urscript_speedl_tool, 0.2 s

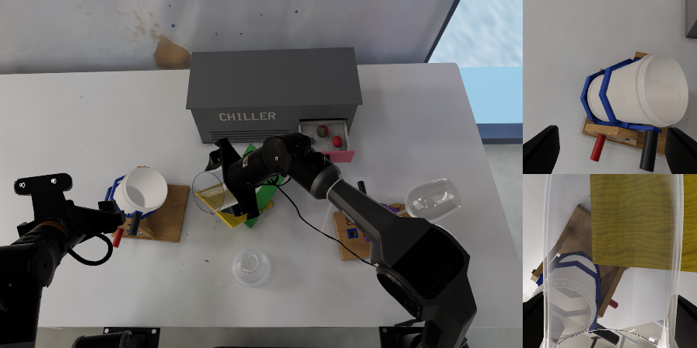R -113 674 301, -61 79 6, 38 36 -85, 84. L -338 598 229, -11 77 63, 99 4 13, 76. Camera 852, -4 90 44, 100 4 0

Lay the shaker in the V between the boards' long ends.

speedl(in_tool([0.013, 0.009, 0.020, 0.00, 0.00, 0.00]), a=5) # right
rq_move(69) # right
speedl(in_tool([0.000, 0.000, 0.000, 0.00, 0.00, 0.00]), a=5) # left
rq_move(62) # left
